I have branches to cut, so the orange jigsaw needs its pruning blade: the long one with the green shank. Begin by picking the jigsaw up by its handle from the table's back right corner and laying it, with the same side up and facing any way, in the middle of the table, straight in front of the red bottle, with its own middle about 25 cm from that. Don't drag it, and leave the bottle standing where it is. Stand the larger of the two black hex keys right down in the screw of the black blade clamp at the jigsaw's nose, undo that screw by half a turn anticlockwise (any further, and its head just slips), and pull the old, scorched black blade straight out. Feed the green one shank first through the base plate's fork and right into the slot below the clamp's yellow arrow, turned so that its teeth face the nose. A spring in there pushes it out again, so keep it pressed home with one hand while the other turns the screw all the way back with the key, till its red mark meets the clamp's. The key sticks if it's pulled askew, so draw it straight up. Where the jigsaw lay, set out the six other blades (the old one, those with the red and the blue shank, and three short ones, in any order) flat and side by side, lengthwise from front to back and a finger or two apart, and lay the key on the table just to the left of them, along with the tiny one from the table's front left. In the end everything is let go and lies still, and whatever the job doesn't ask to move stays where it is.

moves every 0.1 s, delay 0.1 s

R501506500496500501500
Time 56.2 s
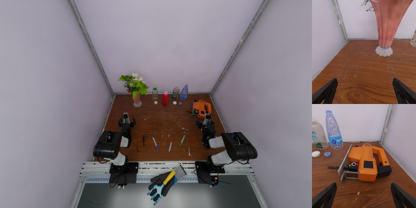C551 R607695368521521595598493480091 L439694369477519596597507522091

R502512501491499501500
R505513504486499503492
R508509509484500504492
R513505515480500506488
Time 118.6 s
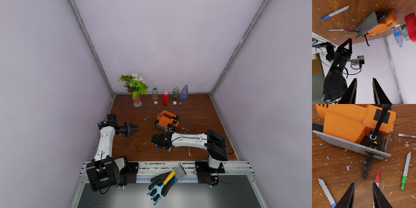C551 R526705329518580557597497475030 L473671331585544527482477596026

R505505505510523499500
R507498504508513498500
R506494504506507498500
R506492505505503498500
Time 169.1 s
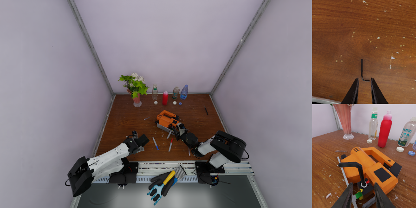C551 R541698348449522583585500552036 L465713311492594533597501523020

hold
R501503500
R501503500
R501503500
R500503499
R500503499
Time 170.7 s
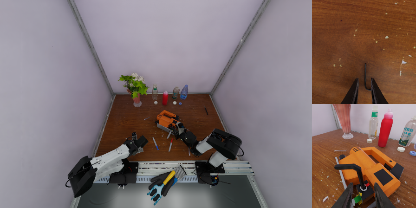C551 R540700351450523583586499552036 L463720311491594533597501523020

R492495512 L503509502500502499500
R495495508 L503505501
R496495506 L503503501
R496495505 L502502500
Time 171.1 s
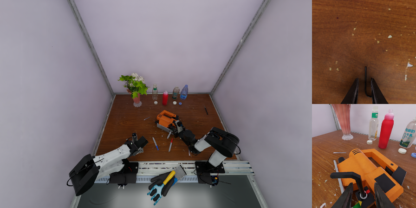C551 R538700354450523583585500552036 L463722311491594533597501523020

R496495505 L502501500
R496495505500500501492 L501501499500501499492
R497496505500500500492 L501501499500501499492
R498497504500500500484 L501501499500501499488
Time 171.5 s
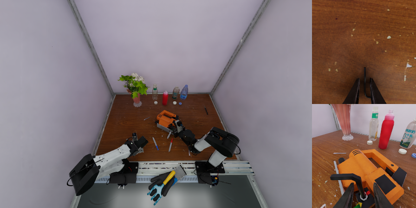C551 R538699354449523583585500552031 L464722311491594534597501523015

R499497502500500500484 L501501499499501499490
R499497500501500500486 L502501498499500500493
R500497500501500501490 L502501498
R500496500501500501492 L502501498
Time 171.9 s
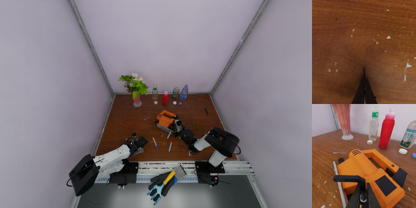C551 R537700355449523583585499552010 L463722311492594534598501522001

R500496500501500501494
R500496500501500501495
R499496500501500501495
R500497500 L499491497499500500499
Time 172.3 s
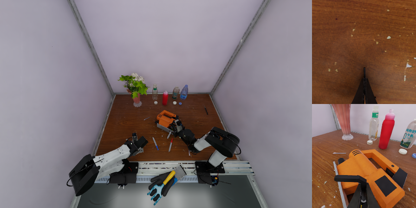C551 R537699355449523583585499552008 L464722311492594534597500523001

R500498500500500500494 L496482494497501502499
R500496500 L497474497498501501499
R500495500 L501467502501500499499
R500494499499500499494 L500476502
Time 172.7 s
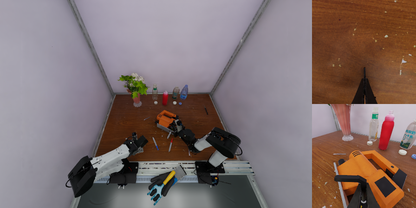C551 R537698355449522583585500552008 L464718311492594533597500522001

R501494499498500498494 L497487499
R500490500498500498494 L495495497499500503499
R500488500497500498494 L496497498
R499486501498500498494 L498496500
